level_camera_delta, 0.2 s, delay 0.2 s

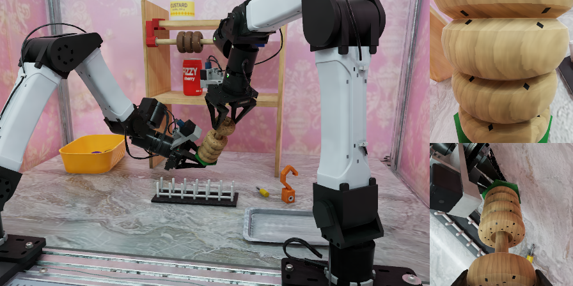R 24 168 850, -21 90 38, 79 -8 61, 55. L -33 293 937, 92 40 3, -19 51 -84, 20. Camera 358, 0 25 97, 100 0 0

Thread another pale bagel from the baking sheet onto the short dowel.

R500504501500500499488 L500500500500500500488
